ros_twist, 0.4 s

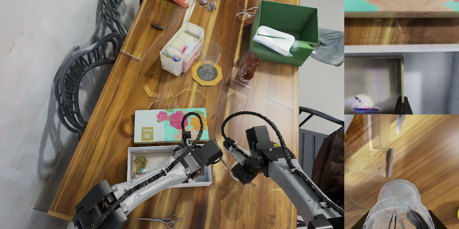R 267 -272 49, 12 9 -99, 64 -77 1, 66. L 286 -79 46, 26 -1 -97, 1 -100 2, 2. Camera 79 -26 897, 44 -1 -90, -3 -100 -1

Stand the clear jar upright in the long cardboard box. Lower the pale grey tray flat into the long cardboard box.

right_twist: {linear: {x: -0.005, y: 0.001, z: -0.002}, angular: {x: 0.00, y: 0.00, z: 0.02}}
right_gripper: {position: 0.060}
left_twist: {linear: {x: 0.000, y: 0.001, z: -0.004}, angular: {x: -0.01, y: 0.01, z: -0.01}}
left_gripper: {position: 0.000}
